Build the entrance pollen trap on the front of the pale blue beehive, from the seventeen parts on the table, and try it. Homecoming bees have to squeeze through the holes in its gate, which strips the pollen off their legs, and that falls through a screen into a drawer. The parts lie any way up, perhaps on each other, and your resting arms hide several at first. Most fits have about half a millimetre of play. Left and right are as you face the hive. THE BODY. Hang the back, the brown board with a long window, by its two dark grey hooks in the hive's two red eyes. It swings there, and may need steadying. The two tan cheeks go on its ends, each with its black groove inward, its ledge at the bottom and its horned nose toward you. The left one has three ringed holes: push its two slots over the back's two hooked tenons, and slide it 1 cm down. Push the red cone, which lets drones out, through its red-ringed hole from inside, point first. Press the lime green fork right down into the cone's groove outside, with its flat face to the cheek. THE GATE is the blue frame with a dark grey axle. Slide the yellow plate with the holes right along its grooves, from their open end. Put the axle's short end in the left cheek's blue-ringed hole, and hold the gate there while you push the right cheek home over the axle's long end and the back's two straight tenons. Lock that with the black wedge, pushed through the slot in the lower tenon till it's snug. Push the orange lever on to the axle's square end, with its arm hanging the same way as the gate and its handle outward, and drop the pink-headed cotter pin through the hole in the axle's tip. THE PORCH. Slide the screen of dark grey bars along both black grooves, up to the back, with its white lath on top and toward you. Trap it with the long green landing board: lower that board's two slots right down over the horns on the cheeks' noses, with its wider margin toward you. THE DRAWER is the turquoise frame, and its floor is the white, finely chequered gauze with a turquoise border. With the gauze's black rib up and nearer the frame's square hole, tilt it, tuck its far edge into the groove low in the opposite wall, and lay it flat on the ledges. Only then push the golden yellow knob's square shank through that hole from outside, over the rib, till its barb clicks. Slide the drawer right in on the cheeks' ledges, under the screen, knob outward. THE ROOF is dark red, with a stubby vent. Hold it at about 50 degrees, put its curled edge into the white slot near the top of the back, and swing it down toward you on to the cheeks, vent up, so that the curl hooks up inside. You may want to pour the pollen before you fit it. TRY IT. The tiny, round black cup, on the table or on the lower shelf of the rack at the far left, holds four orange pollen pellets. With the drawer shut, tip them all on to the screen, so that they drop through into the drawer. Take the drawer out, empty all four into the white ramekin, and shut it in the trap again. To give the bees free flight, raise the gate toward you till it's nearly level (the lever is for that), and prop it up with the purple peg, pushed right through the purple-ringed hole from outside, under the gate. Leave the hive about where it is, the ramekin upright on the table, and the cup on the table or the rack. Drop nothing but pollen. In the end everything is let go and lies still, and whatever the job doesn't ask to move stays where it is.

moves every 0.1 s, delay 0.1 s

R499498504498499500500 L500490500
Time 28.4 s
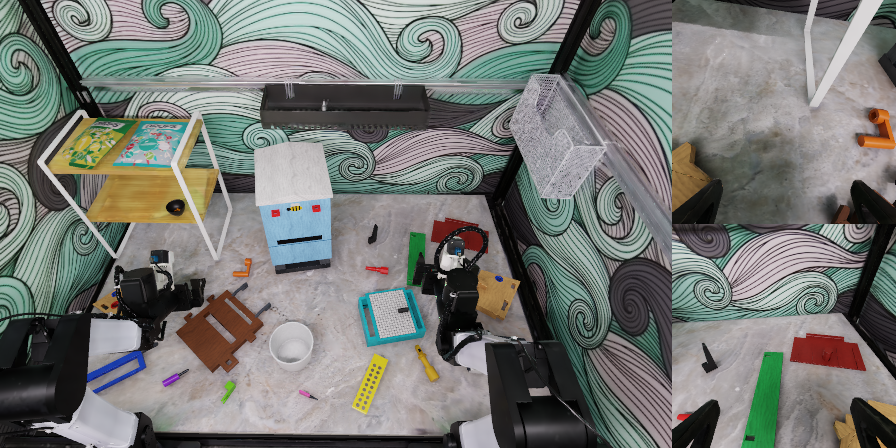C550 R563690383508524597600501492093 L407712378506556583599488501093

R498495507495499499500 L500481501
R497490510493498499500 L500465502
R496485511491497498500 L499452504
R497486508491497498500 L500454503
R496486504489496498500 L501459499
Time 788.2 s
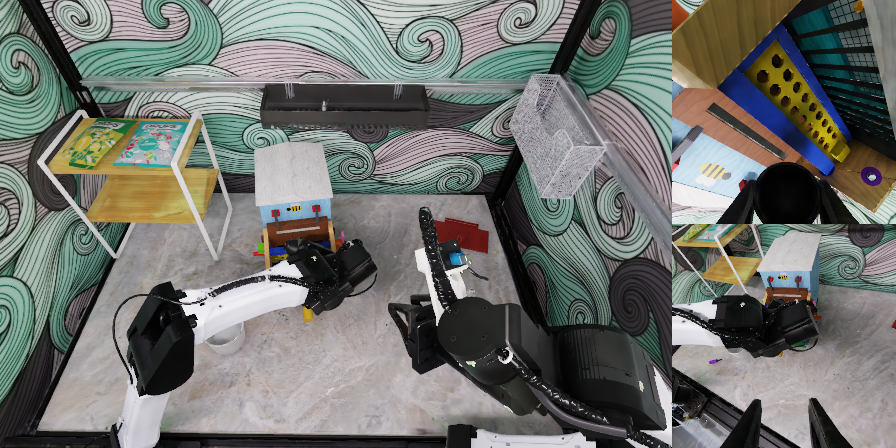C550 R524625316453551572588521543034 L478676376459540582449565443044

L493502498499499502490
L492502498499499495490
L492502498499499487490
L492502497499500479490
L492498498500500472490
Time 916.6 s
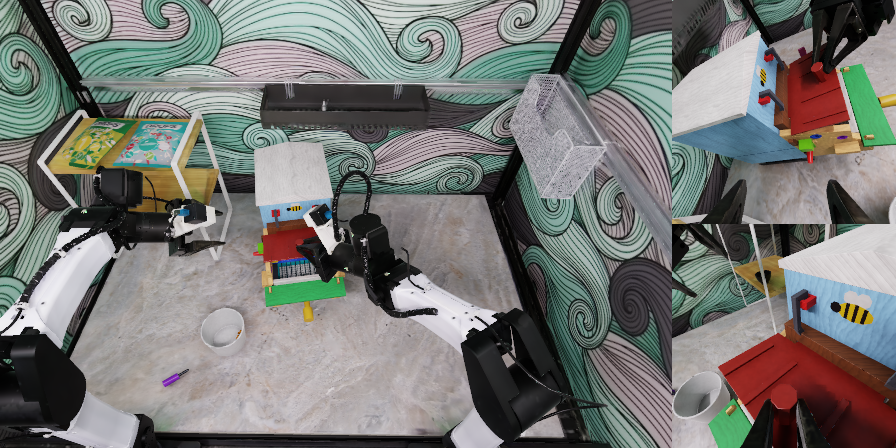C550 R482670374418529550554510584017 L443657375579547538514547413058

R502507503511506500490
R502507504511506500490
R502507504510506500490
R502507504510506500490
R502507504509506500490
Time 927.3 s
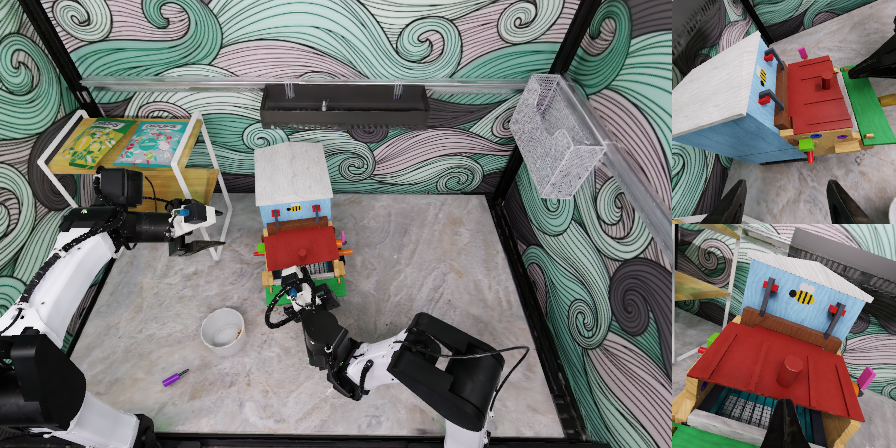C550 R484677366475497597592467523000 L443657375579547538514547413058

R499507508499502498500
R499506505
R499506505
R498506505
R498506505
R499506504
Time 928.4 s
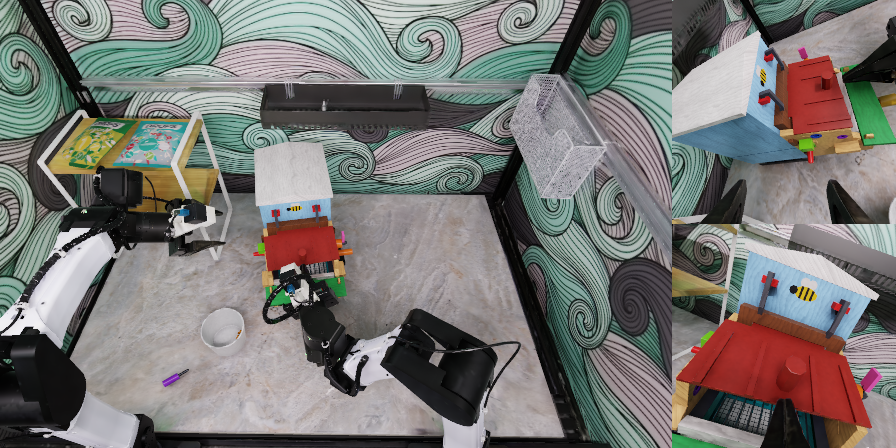C550 R483679368476497597592466522000 L443657375579547538514547413058

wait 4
R500500501
R500500502
R500499505
R500498507
R499498508
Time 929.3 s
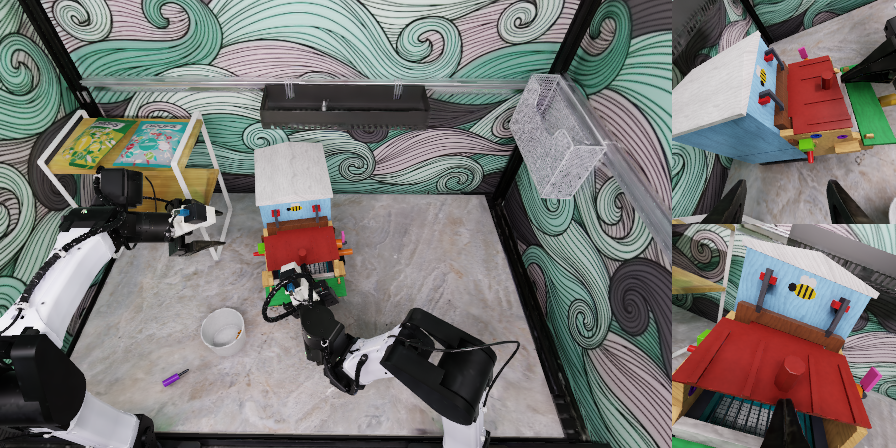C550 R484679369478498597592466520000 L443657375579547538514547413058

R497498507
R496499506
R495499505
R495499504
R495499503
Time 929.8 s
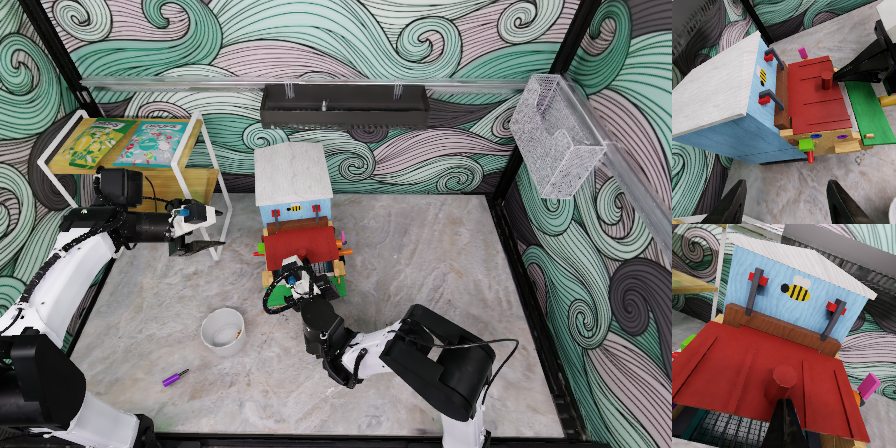C550 R484678372479498598592466519000 L443657375579547538514547413058

R496499502
R497499502
R497499501
R498499501
R498499501
R498499501
R498499501
R498499501
R498499501
R498499501
R498499501
R498499501
R498499501
R499500498
R499501494
R500502490
R501503487
R501503485
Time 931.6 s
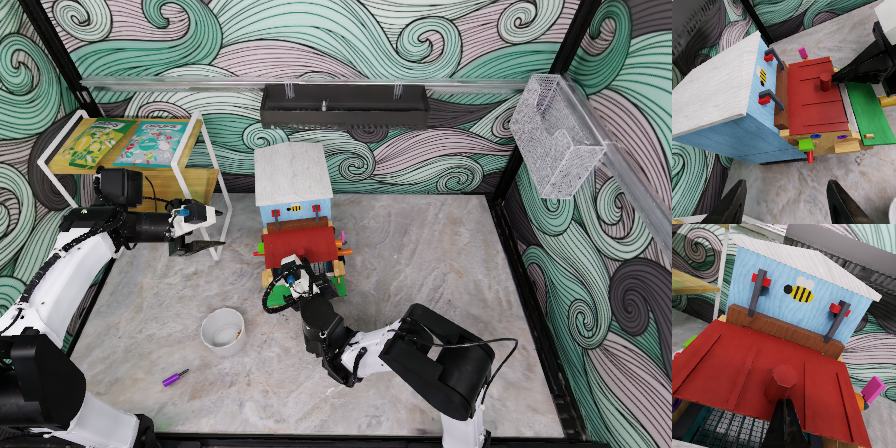C550 R484678372478498597592466520000 L443657375579547538514547413058

R503504484
R503504485
R504503484
R505503484
R506500485
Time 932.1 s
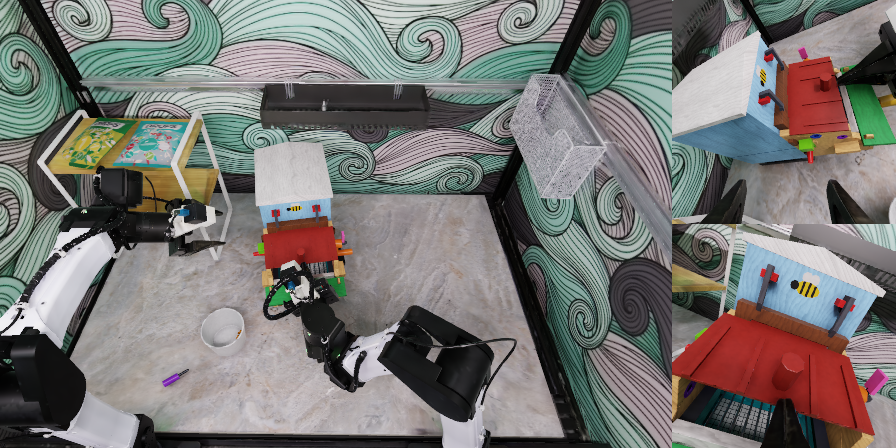C550 R483681369475499597591465523000 L443657375579547538514547413058

R506497488
R506494490501503502500
R506492492501503502500
R506492492501503502500
R506492492501503502500
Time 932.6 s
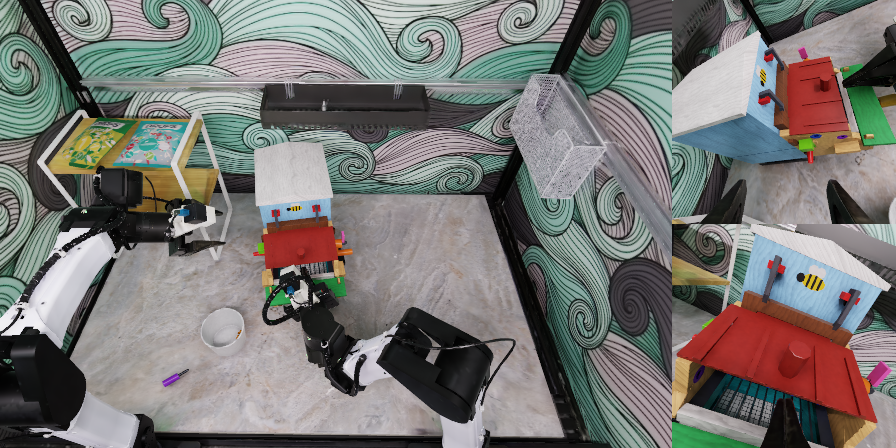C550 R483681367476500597591464522000 L443657375579547538514547413058

R506493493501502502500
R505495496
R503498499
hold
hold
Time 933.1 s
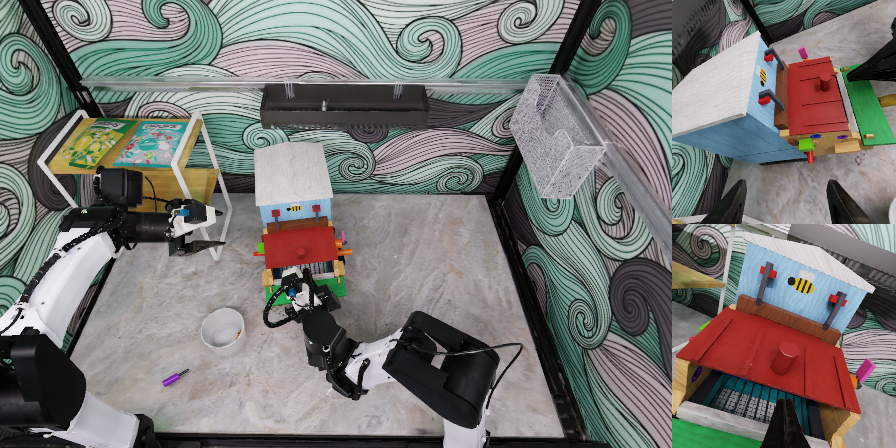C550 R485680366478499597591465520000 L443657375579547538514547413058

hold
hold
hold
hold
hold
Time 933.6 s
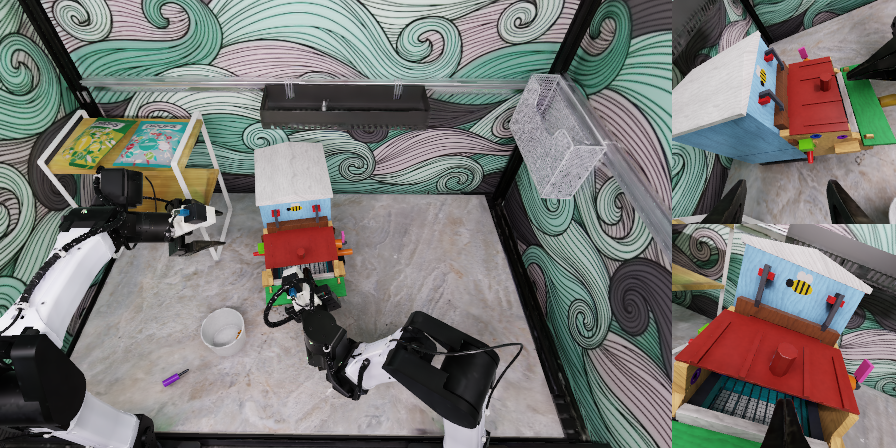C550 R485680366478498597592465520000 L443657375579547538514547413058

R500497496498498500500 L494507496498497502480
R500493492497497501500 L487514493495494504480
R501489486494494501500 L479524486492490506488
R501487483491492502500 L471530481490487509500
R502493483490492500500 L469529480490486509500
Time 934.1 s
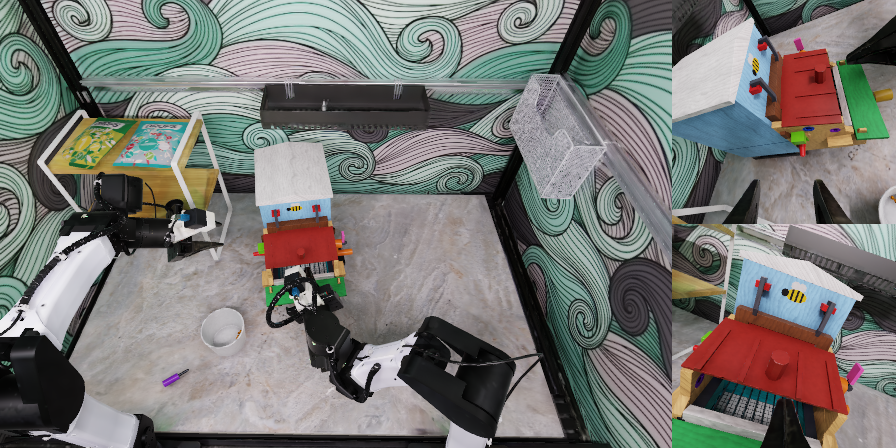C550 R486674363475499597592469524000 L440662372576552539517542411038

R504501481488491499500 L469529479489486510500
R505509479486491497500 L469532478488486510500
R507512478485491496500 L469534476487486511500
R509512476485491497500 L470535473487486511500
R512515475484492497500 L471534470487487511500
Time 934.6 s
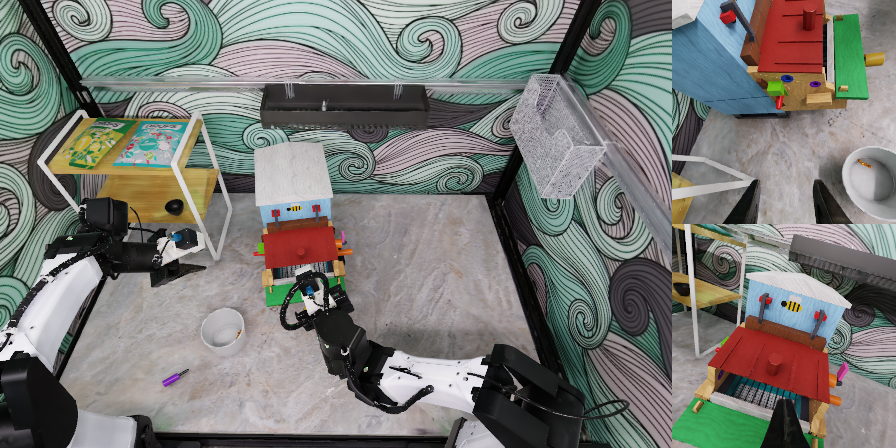C550 R491667354465508593590477536000 L429674363563565542527532409038

R513520474483492496500 L471534469486487511500
R515522474483493496500 L471534467486487511500
R517525473483493496500 L472535466485487511500
R519527473483493495500 L473535463485487510500
R513525480486495495500 L479526472488490508500
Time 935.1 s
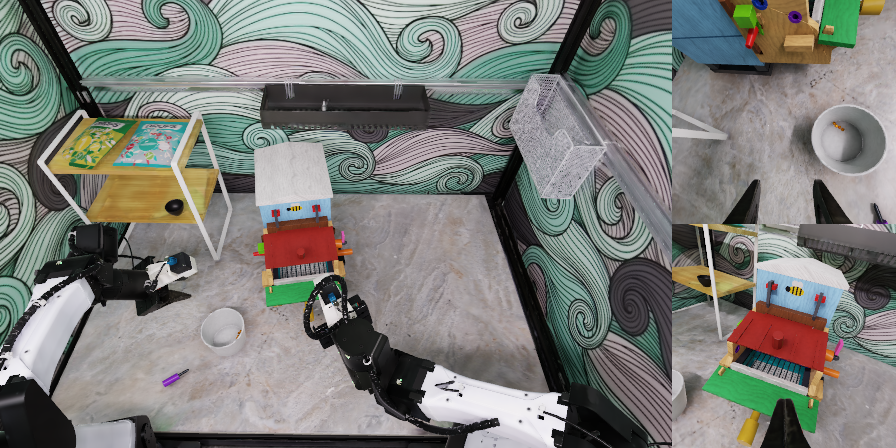C550 R498668344458520588588485546000 L420685352550577539536523410038

R510524484487496495500 L481525471488491508500
R509525485488497495500 L481527468487491509500
R511524484489497495500 L479532461485489509500
R509518487491497496500 L482525468487491508500
R505516492493498496500 L483524467487491508500
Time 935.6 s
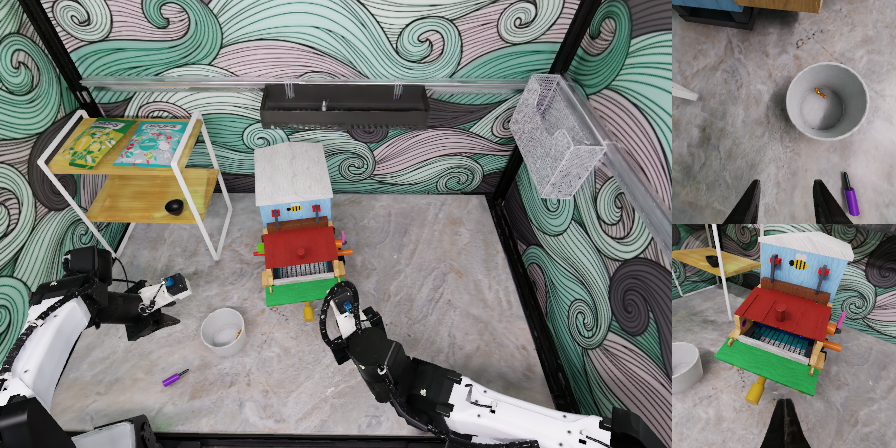C550 R502671339455528585586488549000 L415693343541584535543516411038

R501515496495499496500 L483526465486491508500
R500514498496499496500 L483529459485490508500
R499511499496499497500 L483529457484490508500
R499510499497499497500 L485527458484491508500
R499509499497499497500 L487523463486492507500
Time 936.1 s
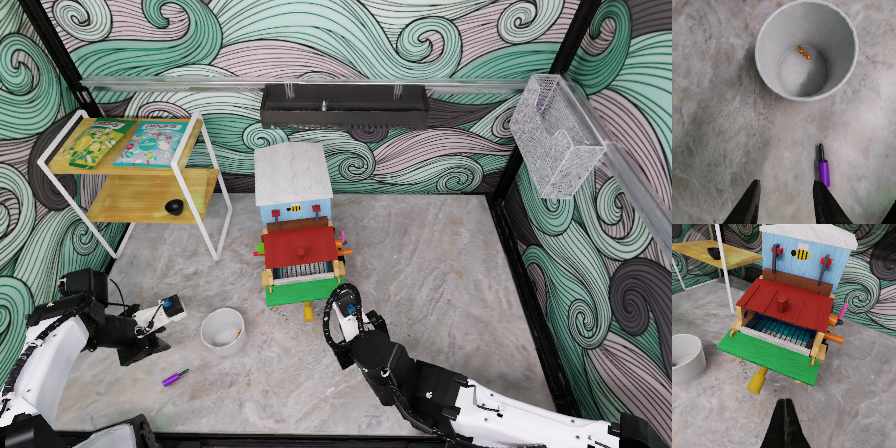C550 R502673338455532583585488551000 L410702331531591527550508414038

R499506500 L490520467487493506500
R500503500 L492515473489494505500
L493513476490495504500
R500498501 L494512478491495504500
R500497501 L494512478491496504500
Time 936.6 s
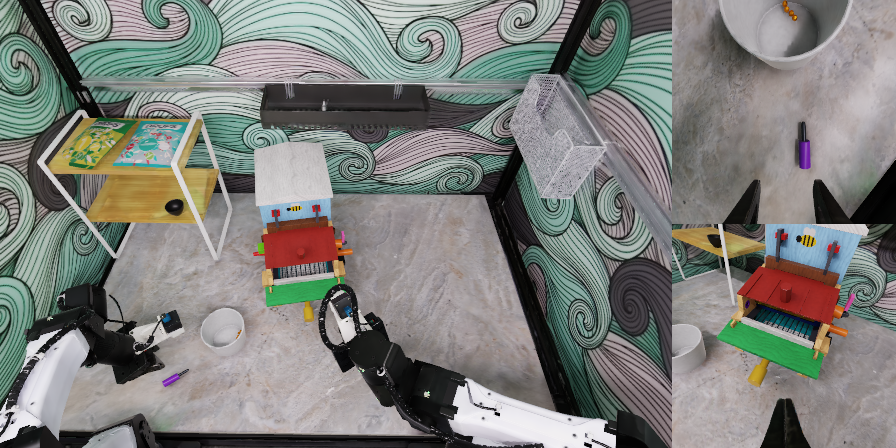C550 R502675338455534582585487552000 L408706325527594522553505415038

R500497501 L495511478491496503500
R499497500 L495511478491496503500
R499497500 L496512479491496503500
R499497500 L497513479491496503500
R500497501 L498513482492497502500
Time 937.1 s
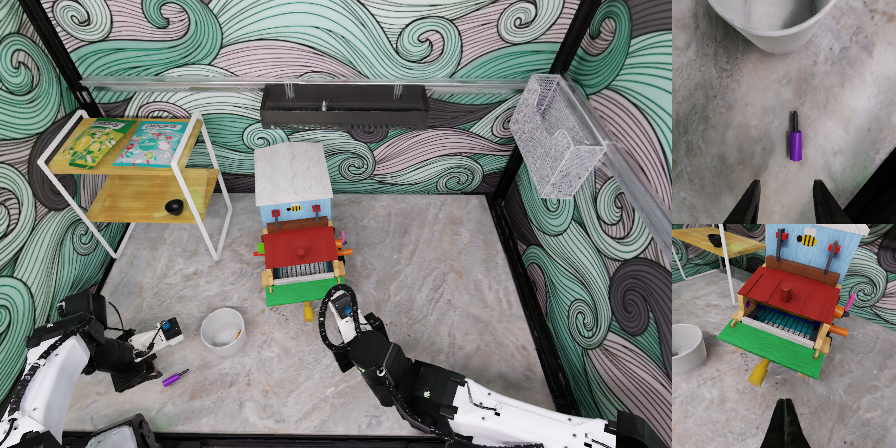C550 R502675338455534582585487552000 L408709321525595518555502416038

R500497501 L498514485493497502500
R500497501 L498514489494497502500
R500497500 L498513491495497502500
R499497500 L498512493495497502500
R500497500 L498510493496497503500
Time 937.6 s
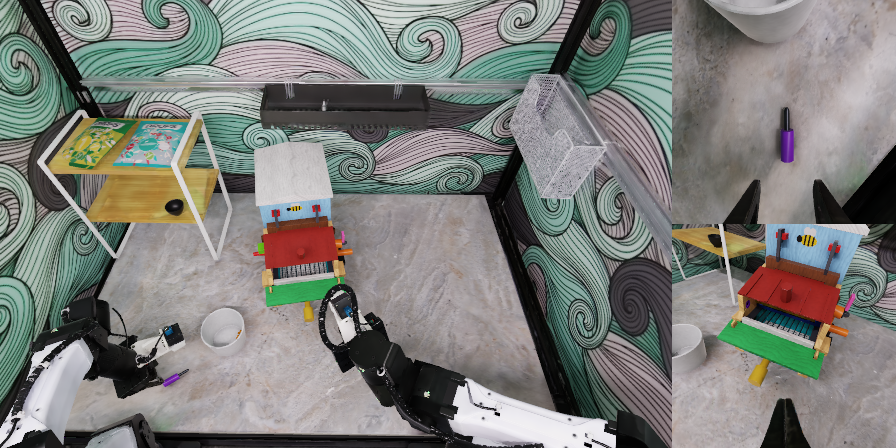C550 R502675338455534582585488552000 L408711320524595517556501417038

R500498501 L498508493496498503500
L498506492496498502500
L497505492495498502500
L498505492495498502500
L498505492496498502500
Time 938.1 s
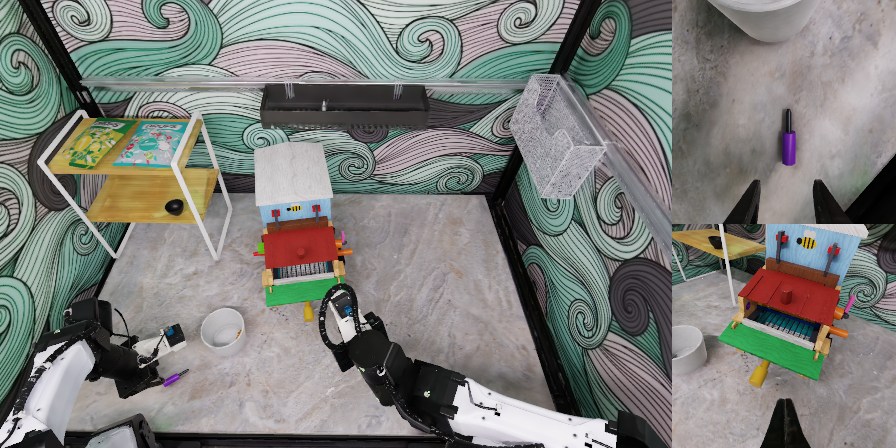C550 R502675338455534582585488552000 L408712320523596517556501417038

L498504492496498502500
L499503493497499501500
L500502496
L501501497
L501501497
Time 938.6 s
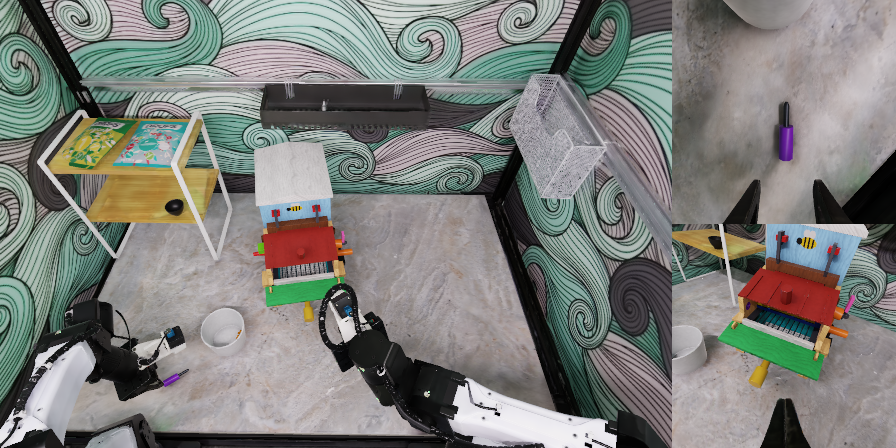C550 R502675338455534582585488552000 L407713319521597515557500418038

hold
hold
hold
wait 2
L501505502
L502510503
